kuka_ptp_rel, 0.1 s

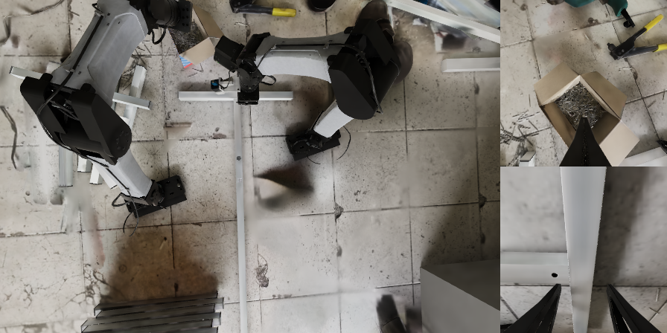R joints 39 99 57 -46 0 -34, 226 -117 24, 2 1 -100, 95 -30 2, 65. L joints -33 121 104 -40 0 0, 454 4 140, 46 -30 -83, -55 -84 0, 1. Camera -2 5 708, -3 -7 -100, -33 -94 8

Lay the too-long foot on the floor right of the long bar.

R: GRIP(64.7)
L: GRIP(0.0)
